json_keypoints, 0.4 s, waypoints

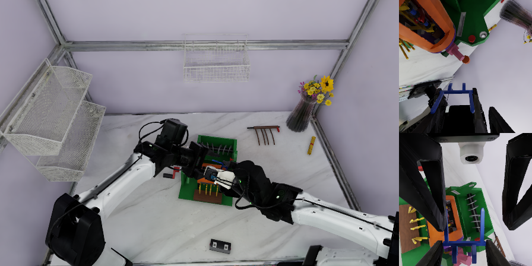R 280 -33 202, 75 42 -51, 65 -36 66, 48. L 291 4 227, 11 -83 -54, 64 -36 68, 59. Camera -116 60 878, 64 -2 -77, -2 -100 0
{"right": {"points": [190.0, -83.5, 262.4, 257.9, -20.3, 179.1, 302.2, -45.0, 224.1]}, "left": {"points": [278.0, 103.6, 292.1, 316.2, -10.5, 253.7, 265.5, 17.6, 200.4]}}

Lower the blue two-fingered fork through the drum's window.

{"right": {"points": [190.4, -84.0, 263.5, 271.9, -27.4, 194.8, 288.5, -36.7, 211.5]}, "left": {"points": [277.9, 101.5, 280.4, 317.0, -11.2, 239.0, 265.1, 17.5, 186.9]}}
